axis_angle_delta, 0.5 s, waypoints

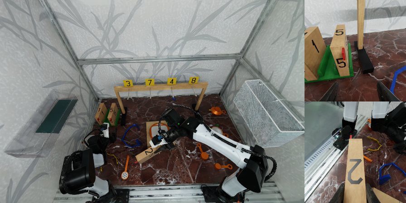R 179 54 230, -33 75 -58, 88 47 11, 28. L 372 350 93, 95 -16 -26, -17 -99 -2, 59. Camera -54 50 869, 65 1 -76, -2 -100 -3

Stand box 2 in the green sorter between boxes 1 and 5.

right position: 4.2 -0.1 2.4; rotation: -0.36 -0.86 0.37 10.7; gripper: 0.0
left position: -5.3 -5.2 2.9; rotation: 0.25 -0.15 -0.96 13.8; gripper: 6.0
